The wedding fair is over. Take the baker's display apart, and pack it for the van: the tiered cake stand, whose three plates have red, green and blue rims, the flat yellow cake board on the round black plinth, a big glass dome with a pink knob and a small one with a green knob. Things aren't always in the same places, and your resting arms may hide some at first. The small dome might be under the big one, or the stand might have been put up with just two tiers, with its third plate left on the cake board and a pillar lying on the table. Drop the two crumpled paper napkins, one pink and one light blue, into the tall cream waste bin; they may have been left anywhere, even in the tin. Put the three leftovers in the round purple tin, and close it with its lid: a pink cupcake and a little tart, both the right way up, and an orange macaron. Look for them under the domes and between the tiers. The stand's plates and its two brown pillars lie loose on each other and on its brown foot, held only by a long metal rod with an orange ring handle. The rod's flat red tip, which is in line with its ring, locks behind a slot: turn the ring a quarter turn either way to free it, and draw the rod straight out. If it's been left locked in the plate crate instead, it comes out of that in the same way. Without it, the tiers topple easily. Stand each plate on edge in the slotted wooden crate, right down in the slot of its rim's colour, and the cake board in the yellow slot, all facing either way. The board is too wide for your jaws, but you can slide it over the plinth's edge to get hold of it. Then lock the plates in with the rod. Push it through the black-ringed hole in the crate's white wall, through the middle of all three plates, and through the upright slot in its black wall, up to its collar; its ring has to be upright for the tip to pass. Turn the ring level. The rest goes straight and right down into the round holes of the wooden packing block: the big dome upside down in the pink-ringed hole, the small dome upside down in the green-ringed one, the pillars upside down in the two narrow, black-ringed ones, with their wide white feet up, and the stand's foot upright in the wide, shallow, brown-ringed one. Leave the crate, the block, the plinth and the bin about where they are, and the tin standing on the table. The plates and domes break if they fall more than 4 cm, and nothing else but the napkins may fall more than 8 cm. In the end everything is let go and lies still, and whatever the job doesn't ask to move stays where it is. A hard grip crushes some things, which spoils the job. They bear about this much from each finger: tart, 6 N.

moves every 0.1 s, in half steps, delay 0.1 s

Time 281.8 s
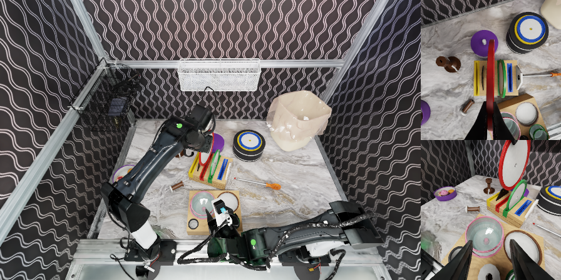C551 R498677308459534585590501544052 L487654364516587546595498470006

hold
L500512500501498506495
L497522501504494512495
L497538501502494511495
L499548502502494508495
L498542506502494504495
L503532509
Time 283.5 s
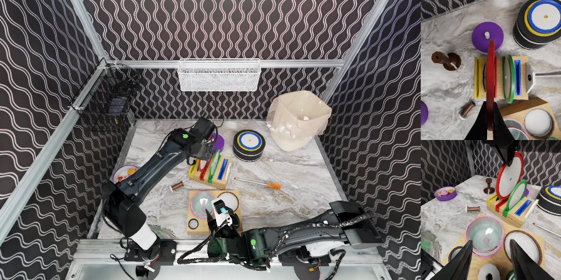C551 R498677308459534585590501544052 L486666364510587547596504472006

L503506502
L503508502
L502508501
L502508501
L502504501
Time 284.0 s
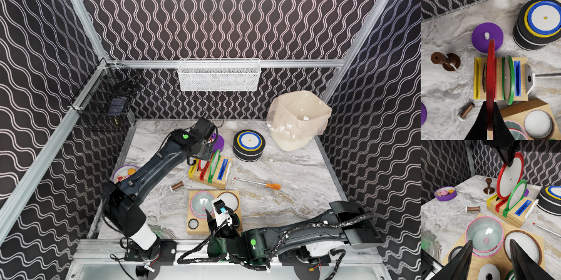C551 R498677308459534585590501544052 L486667364511587548596504472006

hold
hold
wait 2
L501506498
L501510498
L501516498
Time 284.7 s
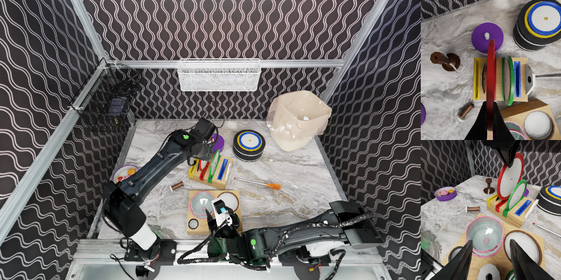C551 R498677308459534585590501544052 L486667365511587548596503473006

L499516497
L500514500
L500512500
L502508501
hold
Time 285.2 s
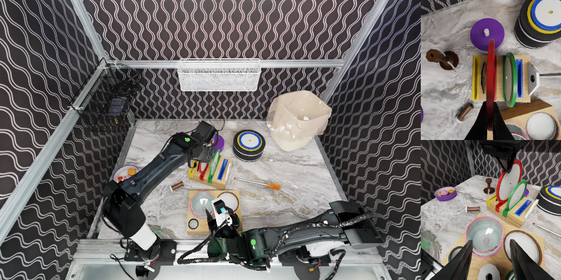C551 R498677308459534585590501544052 L486671364510587547596504473006

hold
hold
hold
hold
hold
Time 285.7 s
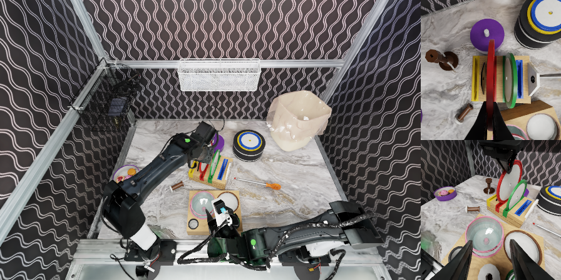C551 R498677308459534585590501544052 L486671364510587548596504473006

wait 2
L500508500
L500514500
L500520500
L499522502
L501522503
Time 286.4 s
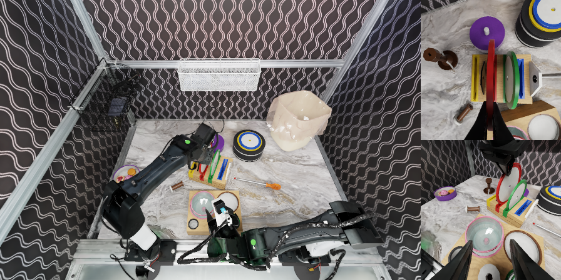C551 R498677308459534585590501544052 L486674364510587548596504473006

L501524503
L501524506
L501526506
L501526506
L501526506
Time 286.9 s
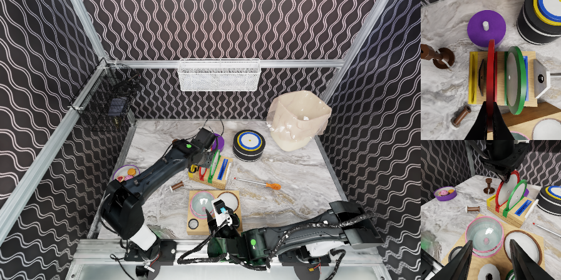C551 R498677308459534585590501544052 L486680364510587547596504473006

L501514506
L501506503
hold
hold
L500502500499500502514
L499502502499500502515
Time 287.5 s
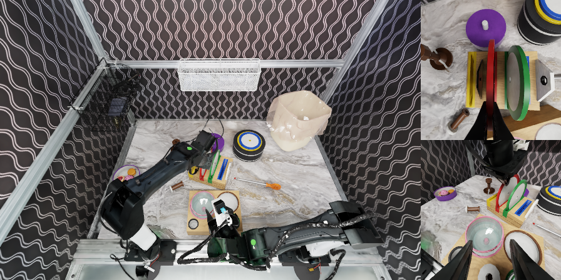C551 R498677308459534585590501544052 L486682364511587548596504473008

L499502502499500502512
hold
L498504499
L498504499
L497490493
L494476487
L494456477
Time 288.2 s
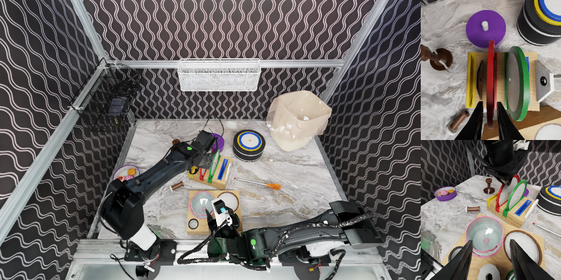C551 R498677308459534585590501544052 L486681364510587548596504473019

L493438470
L486440462494500501500
L479450458490500505500
L464466453482504510500
L457474449475508513500
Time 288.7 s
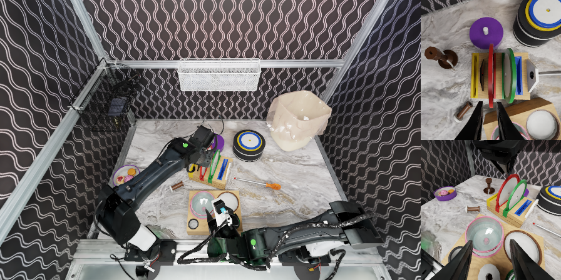C551 R498677308459534585590501544052 L485670360510587548596504472019

L446476446471516512505
L438476448469522511505
L430482453467528510508
L430490453467536510505
L432500458467544507508
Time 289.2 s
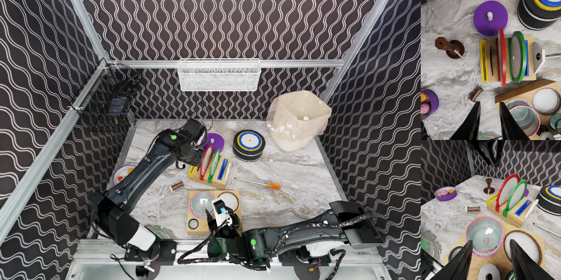C551 R498677308459534585590501544052 L473665355508593535593506463029

L435508461468548505506
L441516467470552502508
L447522471471554500505
L456532476475554498507
L461544480476552496505
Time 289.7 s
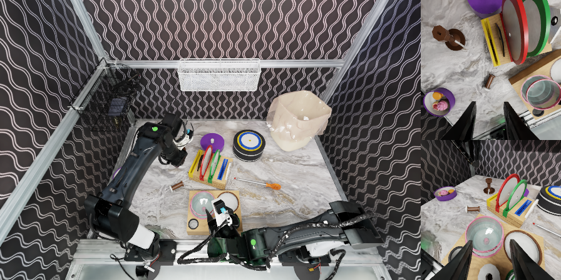C551 R498677308459534585590501544052 L458666353510597521581504441041

L471560482476550496507
L476576482476546496505
L486584484480542494500
L492584490487538491500
L502584494492532490500
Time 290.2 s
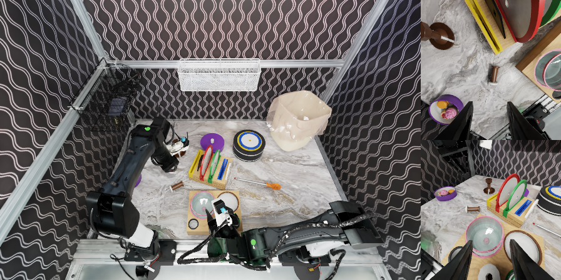C551 R498677308459534585590501544052 L451677351512599510565500424047

L508584495498526489500
L514584497500522488500
L518574498503516488500
L519556500506512487500
L521544501509508487500
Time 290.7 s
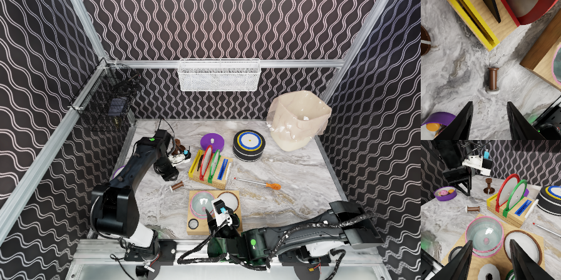C551 R498677308459534585590501544052 L451693350515599507555498417047

L522534500506506487500
L522530495503506488500
L520524494502504489500
L521524490500504488500
L520522487499504490500
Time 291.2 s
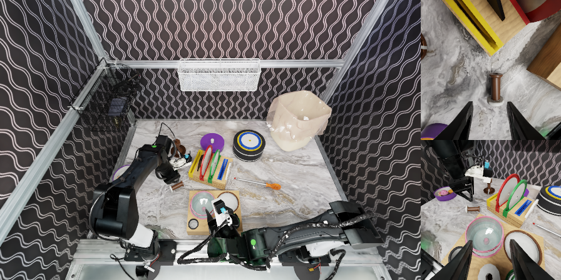C551 R498677308459534585590501544052 L452699351516598512554501416047

L520520487499504490500
L520520487498504489500
L519518486498504489500
L517512485497502491500
L517508485494502491500
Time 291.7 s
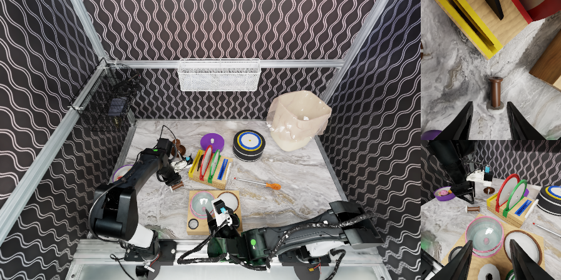C551 R498677308459534585590501544052 L452702352517597514553503415047

L517506485494502491500
L514506485494502491500
L513506484494502491500
L514506483494502491500
L511506483493502493500
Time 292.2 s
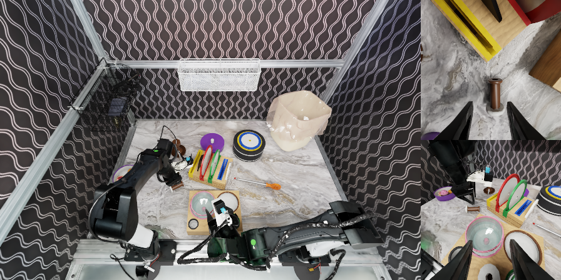C551 R498677308459534585590501544052 L453702351519597514553502415047

L508504488494500494500
L505500492
L503502492
L500502493
L499502494
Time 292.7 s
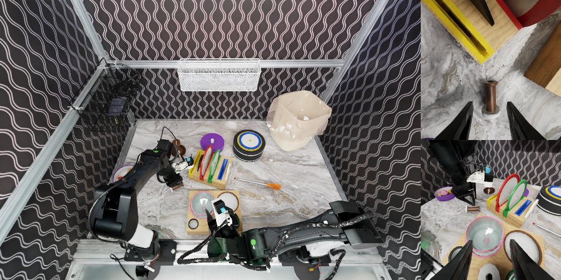C551 R498677308459534585590501544052 L455703350522597513552499415047

L498500496
hold
hold
hold
hold
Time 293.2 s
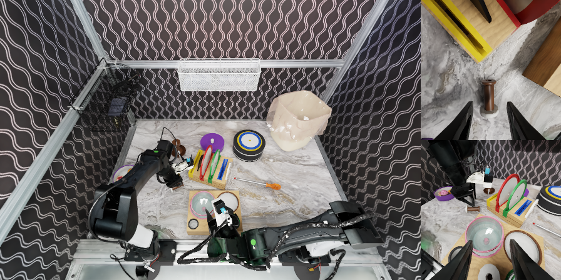C551 R498677308459534585590501544052 L455703349522597511553498415047

hold
L501508503
L502518504502502501500
L505538508
L507550512
L506544516
L507544519
L508538522
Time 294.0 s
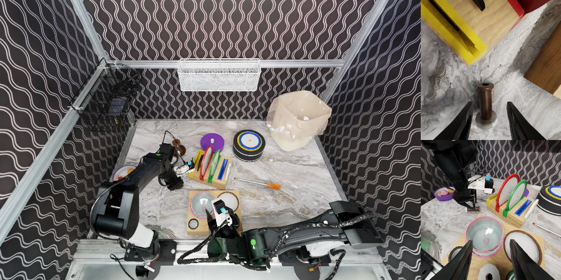C551 R498677308459534585590501544052 L456708349522597511552498415047

L507538519
L505536515
L503534514
L504532512
L504532512
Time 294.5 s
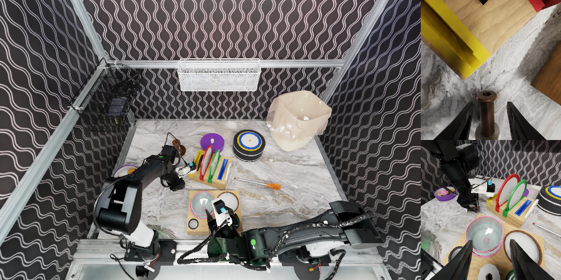C551 R498677308459534585590501544052 L457713350522597512552498414047

L504532512
L501528510
L499522509
L500516507
L498516506
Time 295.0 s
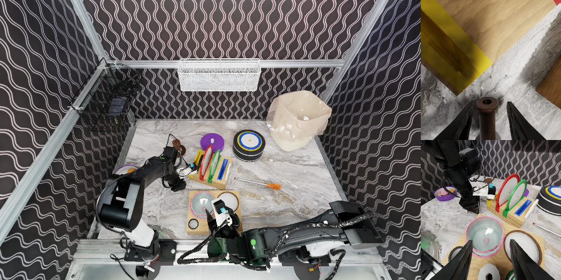C551 R498677308459534585590501544052 L457715351523597512552499415047

L498516506
L497516505
L498514503
L496508502
L498502503
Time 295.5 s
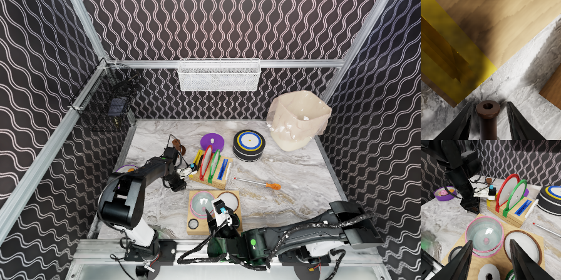C551 R498677308459534585590501544052 L457717352522597512552498414047

hold
hold
hold
hold
R511492502501500506500 L500500500500502500485
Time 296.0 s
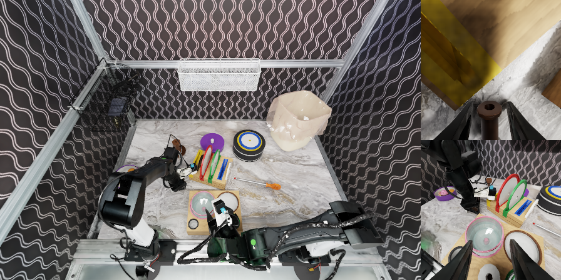C551 R498677308459534585590501544052 L457717352522597512552499415047

R519484503501498513500 L500500500500502500485
R538466508504498527510 L500500500500502500460
R547444511505498541510 L500498500500502500467
R551426516504498553512 L500484500500502500472
R549420520506500556507 L500472500500500500472
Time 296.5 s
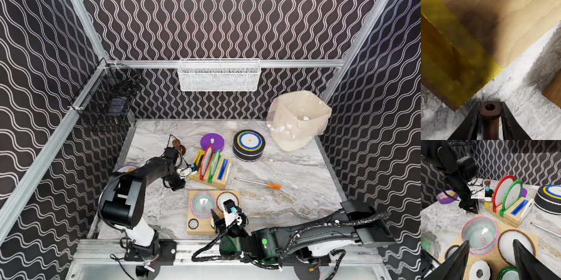C551 R506675309453528584588512545064 L457717352522597512552499415029

R546420525506500556511 L500454500500500500472
R544422531507500555507 L501436503
R537426535507500552509 L497424508
R529430533506498549505 L492418509
R514436533506496542500 L482416512
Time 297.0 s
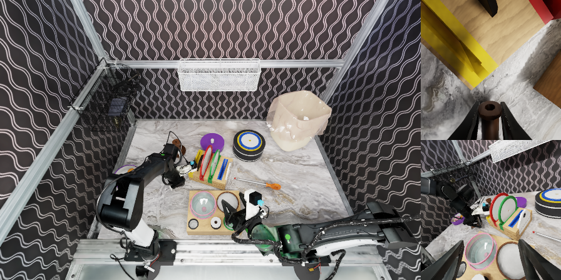C551 R515664315449510586582536545079 L457710353521597511552499414029

R507444533507494538500 L476414515500498500490
R496454533506492528500 L468406520500492500490
R488462530505492522500 L466402519498488499490
R485468519505490518500 L474426507497490498490
R472474529504492512500 L479432503495486497490
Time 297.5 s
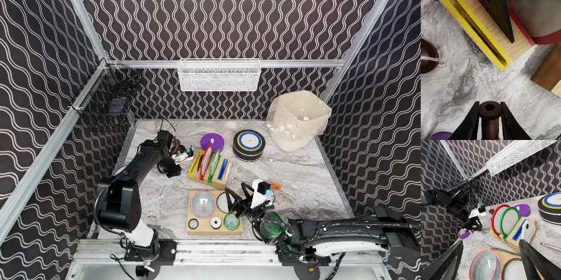C551 R516660322449502586577546544079 L453693359521597516556501417029

R460474543505492510500 L483434501492480497490
R466472535506492509500 L487428509494472494490
R475460517506492513500 L492428512495462492490
R484450499506490516500 L498442503494456491490
R488450500506492516500 L502450501492452490490
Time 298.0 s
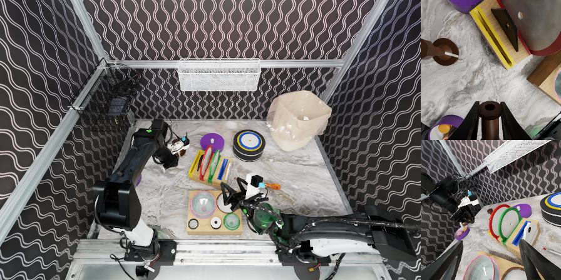C551 R513662328448504586577545545079 L452682362521596518567499426029

R489454498506494516500 L510456499493448488490
R491454499506496516500 L517458499496444488490
R494460501506498513500 L527464496497444486490
R497472501505498508500 L530462493500442486490
R500488500 L530458493504440483490
